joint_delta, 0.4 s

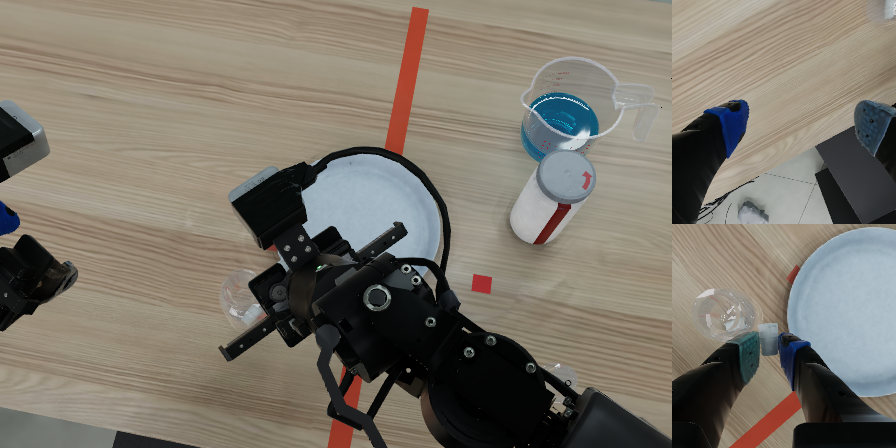R joints 18 14 -64 92 22 -16 -55, 235 63 95, 37 39 -84, 72 -70 -1, 11. L joints -14 -89 53 107 -74 -10 32, 207 257 152, 25 -26 -93, -52 -85 9, 66. Camera 57 -6 656, 38 6 -92, 15 -99 0

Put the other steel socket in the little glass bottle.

R500514476540494526478489 L499497499495497492502499
